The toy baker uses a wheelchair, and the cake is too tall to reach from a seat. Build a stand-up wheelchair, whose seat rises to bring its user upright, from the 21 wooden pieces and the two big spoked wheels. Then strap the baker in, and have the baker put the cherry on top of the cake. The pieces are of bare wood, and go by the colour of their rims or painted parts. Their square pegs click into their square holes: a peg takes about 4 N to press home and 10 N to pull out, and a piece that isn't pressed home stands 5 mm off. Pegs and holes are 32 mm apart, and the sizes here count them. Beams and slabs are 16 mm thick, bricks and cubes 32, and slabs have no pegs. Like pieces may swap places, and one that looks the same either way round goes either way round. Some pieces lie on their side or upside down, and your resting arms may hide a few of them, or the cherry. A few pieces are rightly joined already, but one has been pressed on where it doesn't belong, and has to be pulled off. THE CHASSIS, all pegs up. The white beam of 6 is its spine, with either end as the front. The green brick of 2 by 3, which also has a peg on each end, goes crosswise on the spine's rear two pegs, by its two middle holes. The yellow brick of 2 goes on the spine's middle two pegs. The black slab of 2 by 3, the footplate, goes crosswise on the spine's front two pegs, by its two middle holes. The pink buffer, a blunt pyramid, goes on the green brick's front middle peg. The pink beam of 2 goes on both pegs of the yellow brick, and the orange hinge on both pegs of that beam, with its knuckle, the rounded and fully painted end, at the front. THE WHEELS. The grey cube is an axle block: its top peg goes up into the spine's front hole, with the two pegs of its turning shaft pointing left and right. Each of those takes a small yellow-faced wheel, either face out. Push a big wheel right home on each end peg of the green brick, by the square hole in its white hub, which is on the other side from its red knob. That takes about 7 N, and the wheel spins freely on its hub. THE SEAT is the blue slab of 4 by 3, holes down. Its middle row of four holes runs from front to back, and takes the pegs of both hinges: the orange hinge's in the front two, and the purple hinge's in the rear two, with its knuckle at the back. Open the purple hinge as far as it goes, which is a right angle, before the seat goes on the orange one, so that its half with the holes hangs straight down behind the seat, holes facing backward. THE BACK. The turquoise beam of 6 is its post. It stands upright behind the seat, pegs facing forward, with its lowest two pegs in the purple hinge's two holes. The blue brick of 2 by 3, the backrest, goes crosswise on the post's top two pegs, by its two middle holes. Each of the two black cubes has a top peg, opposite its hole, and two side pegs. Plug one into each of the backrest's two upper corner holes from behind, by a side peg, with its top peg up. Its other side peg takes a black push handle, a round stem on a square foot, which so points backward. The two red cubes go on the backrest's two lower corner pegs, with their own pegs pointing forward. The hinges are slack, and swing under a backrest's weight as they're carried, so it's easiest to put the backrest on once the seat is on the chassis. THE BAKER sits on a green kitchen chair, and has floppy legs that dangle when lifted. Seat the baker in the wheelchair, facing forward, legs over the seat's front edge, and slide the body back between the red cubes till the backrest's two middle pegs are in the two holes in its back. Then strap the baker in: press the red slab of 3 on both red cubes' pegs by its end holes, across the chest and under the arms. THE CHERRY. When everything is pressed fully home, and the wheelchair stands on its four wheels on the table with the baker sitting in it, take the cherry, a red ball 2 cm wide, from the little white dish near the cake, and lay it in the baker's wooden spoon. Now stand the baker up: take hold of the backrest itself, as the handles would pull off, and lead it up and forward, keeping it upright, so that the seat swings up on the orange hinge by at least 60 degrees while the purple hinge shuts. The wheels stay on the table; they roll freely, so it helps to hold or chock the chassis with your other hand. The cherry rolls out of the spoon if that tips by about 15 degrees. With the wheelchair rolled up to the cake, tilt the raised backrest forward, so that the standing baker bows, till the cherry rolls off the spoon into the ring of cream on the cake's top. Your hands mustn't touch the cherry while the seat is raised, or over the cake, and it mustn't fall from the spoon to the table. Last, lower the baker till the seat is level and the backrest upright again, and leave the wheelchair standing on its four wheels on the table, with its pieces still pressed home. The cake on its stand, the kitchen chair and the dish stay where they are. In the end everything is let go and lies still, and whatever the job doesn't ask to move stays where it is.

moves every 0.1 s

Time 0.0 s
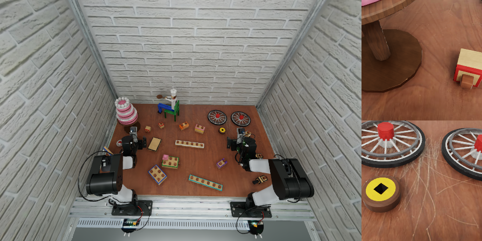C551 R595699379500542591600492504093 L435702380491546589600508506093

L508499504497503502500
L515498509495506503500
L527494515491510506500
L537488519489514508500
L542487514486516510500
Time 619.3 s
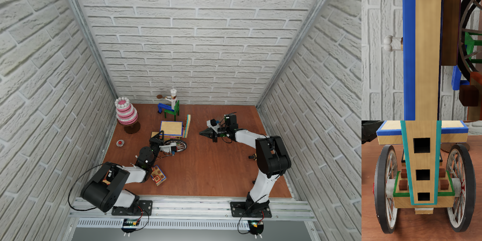C551 R535682373403522504504500600000 L481672370530497595501600503016

L500496501
L500496501
L500496501
L500496501
L500496501
L500496501
L500496501
L500497501
L500497501
L500496501
L500497501
L500497501
L499500501501499498490
L497503501500499497490
L497503501499499497490
L496508500497498496490
L496512500496498496490
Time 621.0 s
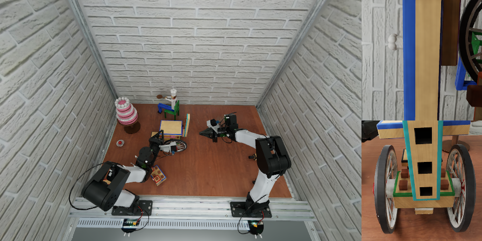C551 R535682373403522504504500600000 L481671370529494595504600505016

L496512500497498496490
L495514500496498497490
L494514499496498497490
L495511499497498497490
L496510499497498498490
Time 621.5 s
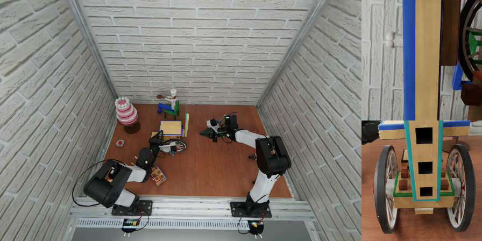C551 R535682373403522504504500600000 L480672370529494596506600504016

L496509500497498498490
L496509499497498499490
L496509499497498499490
L496509499497498499490
L497509499497498499490
L497509499497498499490
L497509499497498499490
L497509499497498499490
L497509499497498499490
L497510499497498499490
L497510499497498499490
L497510499496498499490
L497510499496498499490
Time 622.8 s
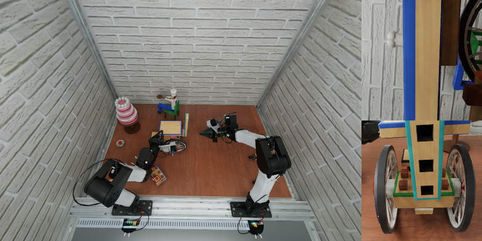C551 R535682373403522504504500600000 L480672370528494596507600505016

L497511499496498499490
L497511499496499499490
L497510499496498499490
L497510499496499500490
L497511499496499500490
L497511499496499500490
L497511499496498500490
L497511499496498500490
L497511499496498500490
L497510499496499500490
L498510499496499500490
L498510499496499500490
L498510499497499500490
L498510499496499500490
L498510499497499500490
L498509500497499499490
L498509500497499499490
L498508500497499500490
L498508499497499500490
L498508499497499500490
L498508499497499500490
L498508500497499500490
L498508500497499500490
L498507500
L498507500
L498509500497499500490
L497510500496499500490
L496512500496498500490
L496513500495498500490
L496513500495498500490
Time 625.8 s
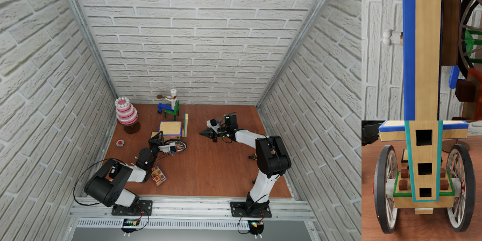C551 R535682373403522504504500600000 L480673370528495596508600503016

L496513501496499501490
L496512501496499501490
L497512501496499501490
L498509500497499500490
L498509500497499500490
L498509500497499500490
L499509500497499500490
L499508500497499500490
L499508500497500501490
L499508500497500501490
L499508500497500500490
L498508500497499500490
L498508500497499500490
L498508500497499501490
L499508500497499501490
L499508500497499501490
L499508500497499501490
L499508500497500501490
L499508500
L499508500497500501490
L499508500497499501490
L499508500497499501490
L498508500497499501490
L499508500497499501490
L499508500497500501490
L499508500497500501490
L499510500497500501490
L499512500496499501490
L499513499496499501490
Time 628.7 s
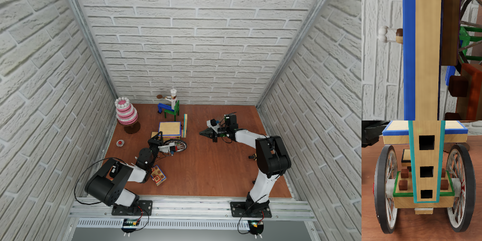C551 R535682373403522504504500600000 L479675370527497596507600501016

L499514499496499501490
L499514499496499501490
L499512499497499500490
L499508499
L498505500
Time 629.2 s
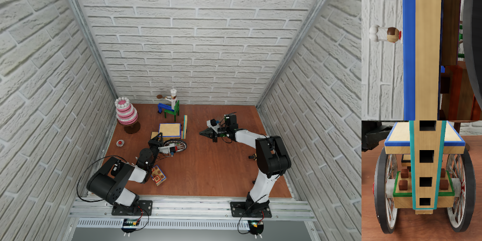C551 R535682373403522504504500600000 L479678370527500596506600499016

L498504500
L499504500
L500504499
L499504499
L499504500
L499504500
L499504500
L499504500
L499504500
L499504500
L499504500
L499504500
L499504499
L499504499
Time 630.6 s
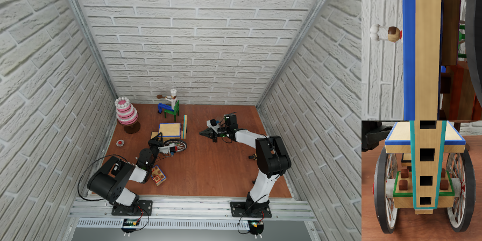C551 R535682373403522504504500600000 L479678370526499596507600499016

L499504499
L499504500
L499504500
L499504500
L499504500
L499504500
L499503500
L499503500
L499503500
L500504499
L500505499498500502490
L500506499
L500506499
L500507499499500503490
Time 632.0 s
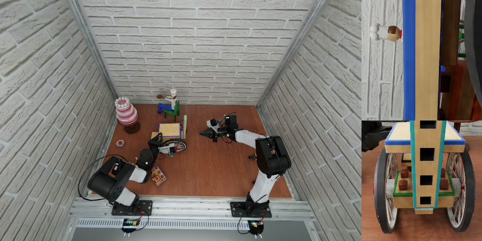C551 R535682373403522504504500600000 L478678370526499597508600499016

L500508499499500503490
L500507499499500503490
L500507499498500504490
L500507499498500504490
L500507499498500504490
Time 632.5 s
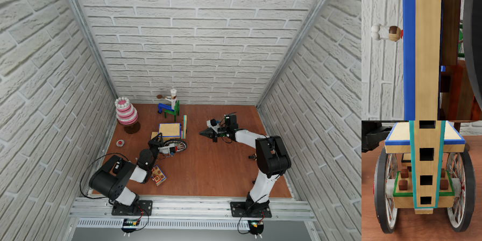C551 R535682373403522504504500600000 L478678370526498597507600500016

L500507499498500503490
L500507499497500503490
L500507499497500503490
L500507499497500503490
L500507499497500503490
L500507499497500503490
L500507499498500503490
L500507499498500503490
L500507499498500502490
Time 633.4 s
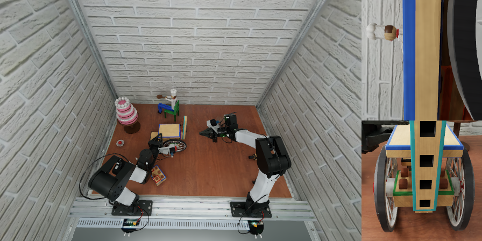C551 R535682373403522504504500600000 L478679370526500597506600499016

L501503500
L501503500
L501502500
L501503500
L501502500
L501502500
L501503500
L501503500
L501502500
L501502500
L501502500
L501502500
L501503500
L501502500
L501502500
L501502500
L500508499499500502490
L499513499498501503490
L499521498495501505490
L498528497491501506490
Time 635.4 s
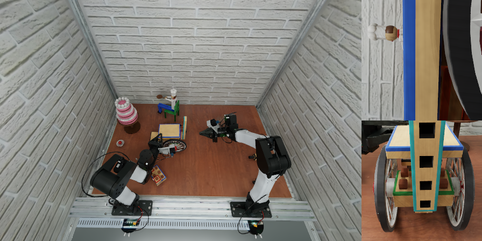C551 R535682373403522504504500600000 L478679370526499597505600500016

L499536495487501508490
L498544494485501511490
L498544493484501510490
L497549492482501511490
L497553491481501511490
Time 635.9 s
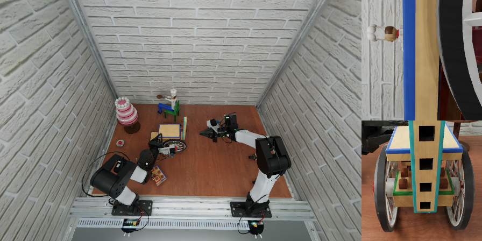C551 R535682373403522504504500600000 L478680370526499597503600500016

L496555491480501511490
L496557490479501511490
L496560489478501511490
L496561489478501511490
L496560489479501510490
L496560490481501509490
L496560489479501508490
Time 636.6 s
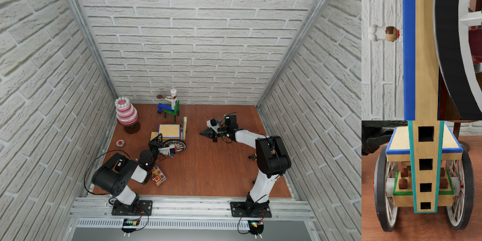C551 R535682373403522504504500600000 L478680370526498597503600502016

L496560489476501508490
L496559488473501510490
L496559488472501512490
L497560489474501514490
L497561490478501515490
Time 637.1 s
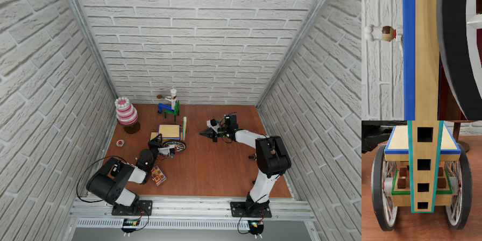C551 R535682373403522504504500600000 L478680369526501597501600498016

L497561491481501513490
L496560492484501512490
L496558492483501509490
L496555492482500506490
L497557491478500507490
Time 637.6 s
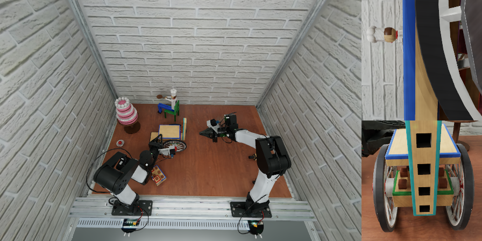C551 R535682373403522504504500600000 L478681369526498597500600502016

L496556490476501509490
L496556490476500509490
L496557491476500509490
L497556491477500508490
L496556491478500508490
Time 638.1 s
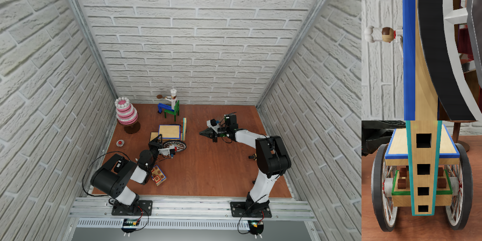C551 R535682373403522504504500600000 L478681369526500597500600500015

L496556491478500509490
L496556491478501508490
L496556491478500509490
L496556491478500508490
R496490504500501503514 L497550493481500507490
R492480507500501506513 L498543495485501506490
R486464508501500510531 L498533497488501504490
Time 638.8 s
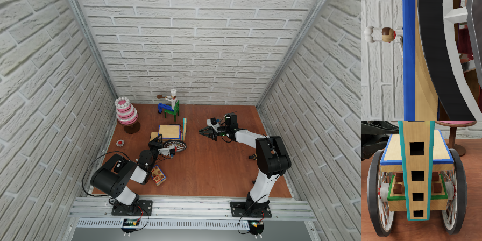C551 R534679375402519506506499600017 L478681369526500597500600500016

R482451507501499513521 L499524499492500502490
R479447500500497514531 L500519499493500502490
R480449495501496513521 L501516500494501501490
R483455493501496511511 L500513501495500500490
R487461493501496509500 L500510501496500500490
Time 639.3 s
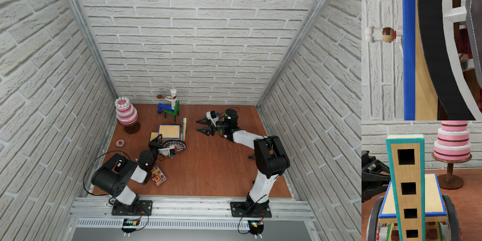C551 R528666376400506504504501600053 L478681369526500597500600500016

R486470493501497507500 L500508501497500500490
R486477494502498505500 L500506502498500499490
R485482495502499503500 L500505502
R486486498502500502500 L501504502
R488487500502501502500 L501502502499501499490
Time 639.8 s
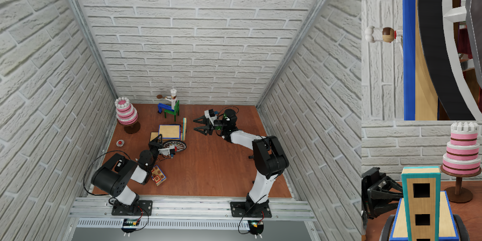C551 R524661374400502500500502600053 L478681369526500597500600500016

R488487501503501502500 L500501502
R490488502502502502500 L500501502
R492490503502502502500 L501499502500500498490
R495492504502502502500 L502497502
R496493505502502501500 L501498502
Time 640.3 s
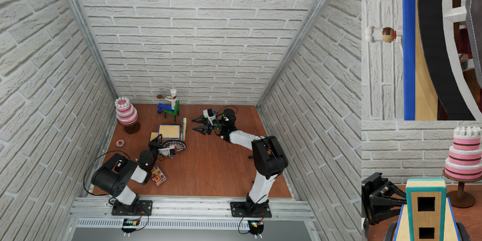C551 R522659373400501499499501600053 L478681369526500597500600500016

R496494504502502501500 L500498502
R496495504502502501500 L500498502
R496496504 L501498502
R496496504 L501498502
R496496504 L501498502
R496496504 L500498502
R496496504 L500497502
R496497503 L500498502
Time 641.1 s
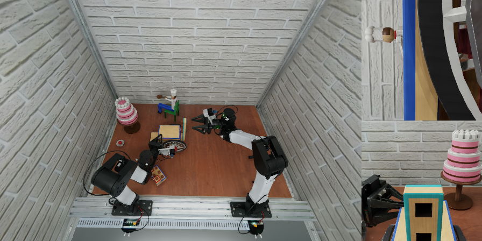C551 R522658374400500500500500600053 L478681369526500597500600500016

R497498502 L501498502
R499500502 L501498502
L500498502
L500498502
L500498502
L500498502
L501498502
L501498502
L501498502
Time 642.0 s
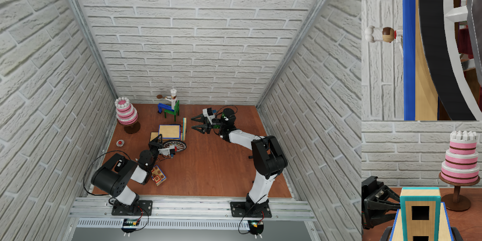C551 R521658374400500501501499600053 L478681369526500597501600500015

L501498502
L501498502
L501498502
L501498502
L501498502
L501498502
L501498502
R493500500 L501498502
R487500500 L501498502
R487500499499501500500 L501498502
R487501499 L501498502
R489501500 L501498502
R490501501 L501498502
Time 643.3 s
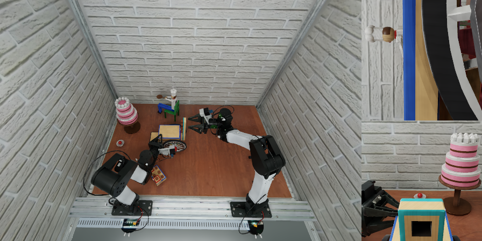C551 R516657374400499501501499600053 L478681369526500597501600500015

R490502500 L501498502
R490503500 L501498501
R492503500 L500498501
R493503500 L500498501
R494503500 L500498501
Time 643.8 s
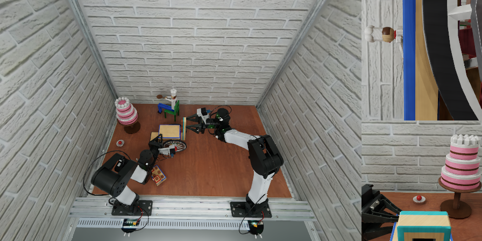C551 R513657374400499502502498600053 L478681370526500597502600500015

R495503500
R497503500
R498504500
R499504500
R499504499
R499503499
R499503499
R499503499
R499503499
R499503499
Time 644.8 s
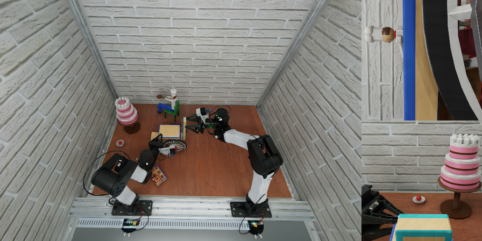C551 R512657375400500502502499600053 L478681370526500597502600500015

R499503499
R499502499
hold
hold
hold
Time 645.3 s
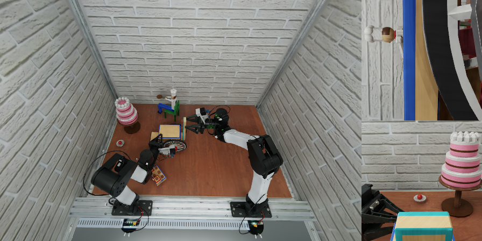C551 R512658374400500502502500600053 L478681370526500597502600500015

R500500499500499500460
R500500500500500500460
R500500500500500500465
R500500499501499500470
R500500499501499500470
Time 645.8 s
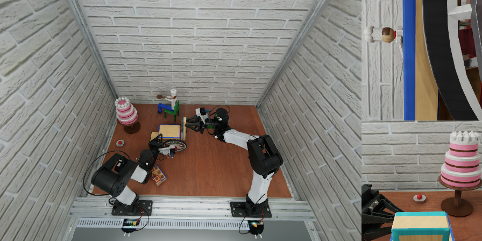C551 R512658375400500502502501600031 L478681370526500596502600500016

R500500499501499500470
L500499500501500500514
L500499500501500500512
L500499500501500500511
L499504498
L499504498
L499504498
L498503486
L496503474
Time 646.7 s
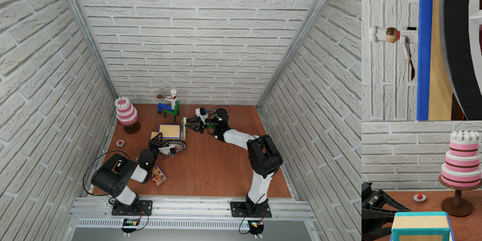C551 R512658374400500502502501600031 L478679369526498597502600501027

L503499463
L512495459
L516493464
R500499502 L514495471495501505507
R500499502 L508514478485500513507
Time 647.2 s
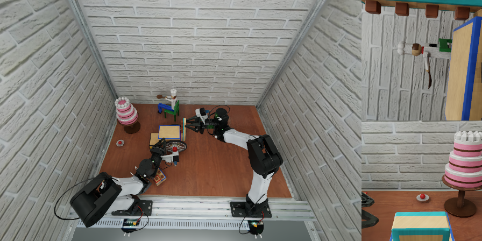C551 R512658374400500500500500600031 L485669355530491595508599507032

R506499502 L499533484476500521511
R512500503 L496545487471502525507
R522500502 L495558489468503529508
R529500500 L496563489466505530505
R534500500 L498560488467507529506
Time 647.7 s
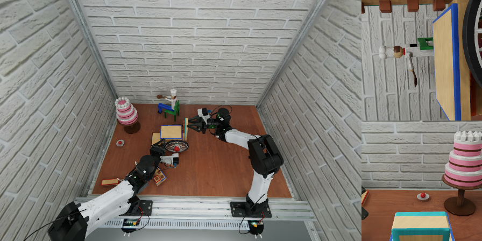C551 R516658374400500499499500600031 L485670352531515594491599487045

R534500499 L498555486468509527500
R530499498 L495549482469510525505
R526499497 L493545478469510524500
R522499497 L490540472469510522506
R519499497 L488538468468511521500
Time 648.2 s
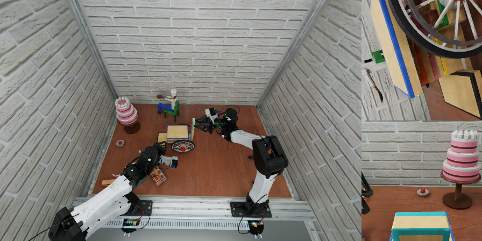C551 R525658374400500499499500600031 L484676349532546583470588463053

R516499497 L486538464468511521506
R515499497 L486539461468511521500
R512499497 L488540459468512521508
R510499497 L488540459468512521506
R508499497 L488536459469512520508
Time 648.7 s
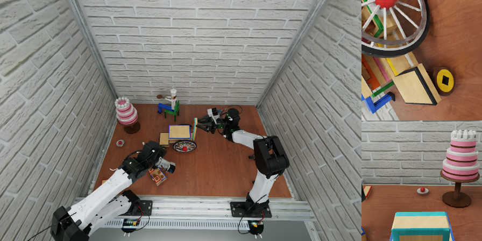C551 R527658374400500499499500600031 L482682341528573563451567445064

R507499497 L487533458469512519505
R506499497 L485529457469512519508
R502499498 L484527457469512518506
R501499498 L482526459469511518508
R501499498 L481526461470510517506
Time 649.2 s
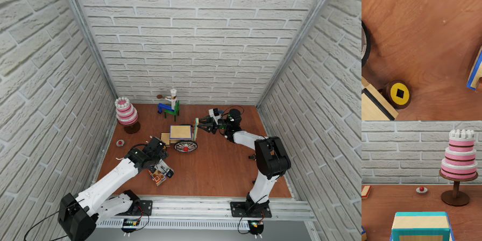C551 R529658374400500500500500600031 L479687333518591538435540435076

R501499498 L482524465475509515500
R501499498 L483520467477508513506
R501499498 L484516469478507511505
L485514471478507511500
L485513471480506509500
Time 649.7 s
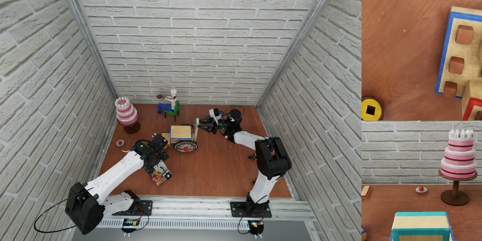C551 R529658374400500501501500600031 L477691329509597522428522434082

L485512470480506509500
L485511469479506509500
L486510471480505509500
L488509473483505507500
L488508475486504506500
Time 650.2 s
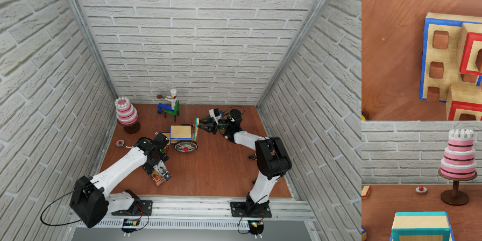C551 R529658374400500501501500600031 L475693327504599513426512434082

L489507476487503505500
L490506477488503504500
L490506478488503504500
L490506478488503504500
L490506478488503504500
L490506478488503504500
L490506478488503504500
L490506478488502505500
L490506478488502505500
L490506478488502505500
L490507478488503504500
L490507478488503504500
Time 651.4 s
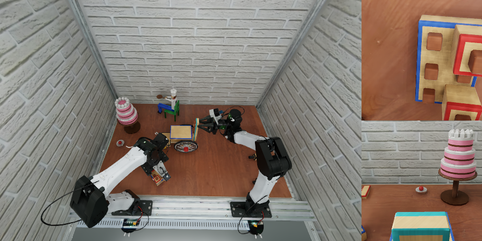C551 R529658374400500501501500600031 L475693326504599511425510435082

L491506480490502504500
L491506481490502504500
L491506482491502504500
L492506482491502504500
L492506482491502504500
L492505482491502504500
L491506482491502504500
L491506482491502504500
L491505482491502504500
L492506482491502504500
L492506482491502504500
L491506482491502504500
L491505482491502504500
L491505482491502504500
L492506482491502504500
L492506482491502504500
L492506482491502504500
L491506482491502504500
L491506482491502504500
L492505484491502503500
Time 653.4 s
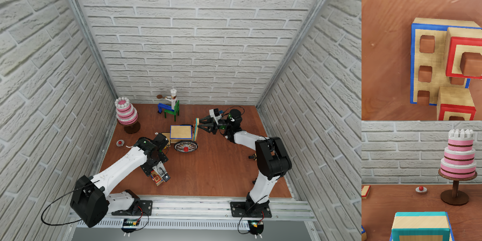C551 R529658374400500501501500600031 L474693325503600509425508435082

L493505485492502503500
L493505485492501503500
L493504486493501503500
L494504486493501503500
L494504487493501503500
L494504487493501503500
L494504487493501503500
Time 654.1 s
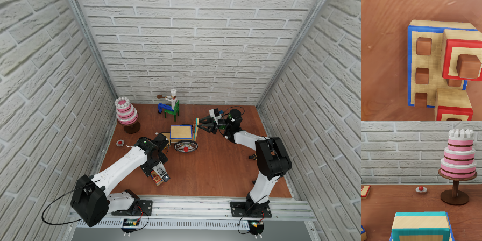C551 R529658374400500501501500600031 L474693325503600507424507435082

L494504487494501503500
L494503487494501503500
L494503488495501502500
L495503490495501502500
L495503490495501502500
